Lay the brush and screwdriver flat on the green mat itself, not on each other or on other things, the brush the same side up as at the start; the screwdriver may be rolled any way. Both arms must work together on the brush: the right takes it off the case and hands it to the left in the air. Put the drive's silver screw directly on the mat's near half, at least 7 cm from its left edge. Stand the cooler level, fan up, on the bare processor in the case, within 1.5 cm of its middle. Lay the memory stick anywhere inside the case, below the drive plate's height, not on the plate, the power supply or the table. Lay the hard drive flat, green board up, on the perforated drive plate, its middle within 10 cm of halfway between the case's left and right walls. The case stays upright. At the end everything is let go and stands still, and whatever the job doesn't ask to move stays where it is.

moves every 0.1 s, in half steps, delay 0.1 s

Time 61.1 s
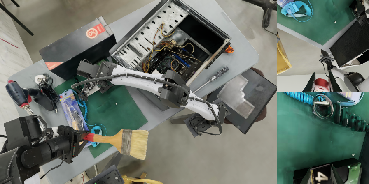C577 R453692301464593506436471571030 L460639242545586523513468594020

R492450509503500509490
R492450509503500509490
R493456507503500509490
R495474504500500507490
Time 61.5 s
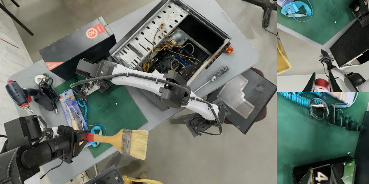C577 R452686301461592507437468571030 L460639242545586523513468594020

R499494502
R500512500
R501518498
R501518498
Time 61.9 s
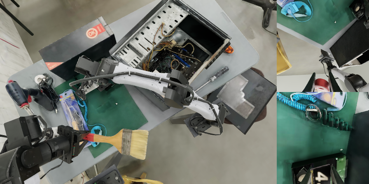C577 R452683302459591508438466571030 L460639242545586523513468594020

R503518499
R504518498
R504518498
R504518498
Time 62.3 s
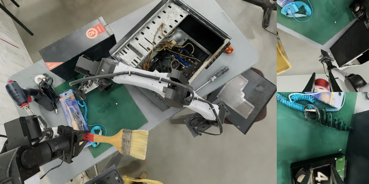C577 R451683302458591508439466571030 L460639242545586523513468594020

R504518498
R505518496
R504518498
R504516498
R503512499
R503512499
R501488496500502500490
R500460493
R493434486502502508490
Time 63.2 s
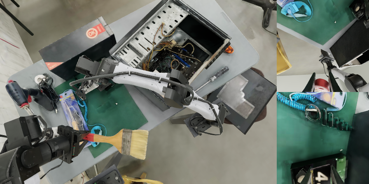C577 R452684301460591506438468571030 L460639242545586523513468594020

R479410481505502518490
R476388472506504523490
R471356464506504530490
R472358467506504530490
